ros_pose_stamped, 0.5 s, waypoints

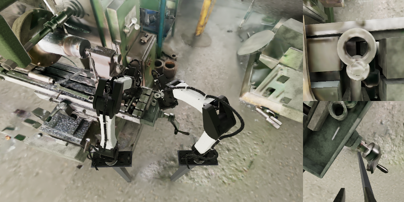R 269 -65 85, 16 3 -99, 26 -96 1, 24. L 417 118 3, 30 -13 -95, -40 -91 -1, 12. Camera -194 47 901, 53 -3 -85, -2 -100 3
right_pose: {position: {x: 0.2686, y: -0.0652, z: 0.0852}, orientation: {x: -0.988, y: -0.133, z: -0.079, w: 0.004}}
right_gripper: {position: 0.0244}
left_pose: {position: {x: 0.4171, y: 0.1178, z: 0.0027}, orientation: {x: 0.965, y: -0.204, z: 0.162, w: 0.031}}
left_gripper: {position: 0.0122}

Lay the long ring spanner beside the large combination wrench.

right_gripper: {position: 0.0251}
left_pose: {position: {x: 0.4154, y: 0.1182, z: 0.0489}, orientation: {x: 0.967, y: -0.201, z: 0.154, w: 0.031}}
left_gripper: {position: 0.0000}
